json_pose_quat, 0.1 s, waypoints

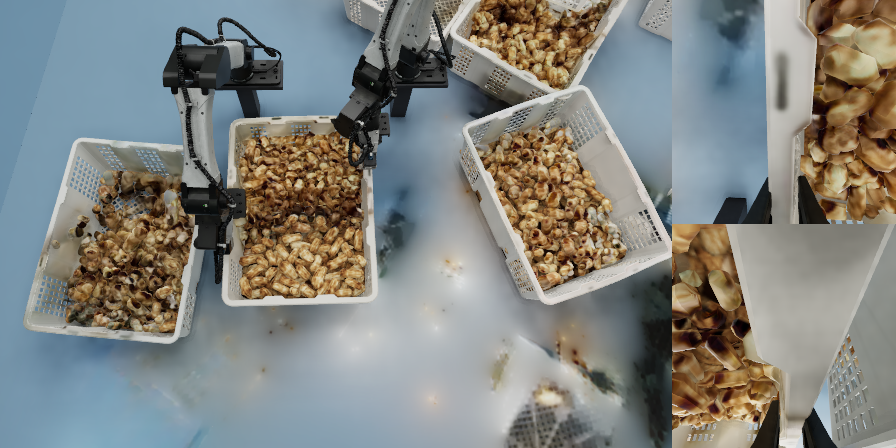R 343 -230 160, -30 1 -95, 1 -100 -1, 16. L 190 105 154, 20 4 -98, 2 -100 -3, 17. Camera 760 9 1292, -31 1 -95, 2 100 1
{"right": {"position": [0.343, -0.230, 0.160], "rotation": [0.003, -0.988, -0.006, 0.153], "gripper": 0.016}, "left": {"position": [0.190, 0.105, 0.154], "rotation": [0.018, -0.995, -0.007, -0.099], "gripper": 0.017}}

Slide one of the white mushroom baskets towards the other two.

{"right": {"position": [0.374, -0.232, 0.175], "rotation": [-0.001, -0.995, -0.028, 0.097], "gripper": 0.000}, "left": {"position": [0.217, 0.094, 0.171], "rotation": [0.017, -0.985, -0.038, -0.168], "gripper": 0.000}}
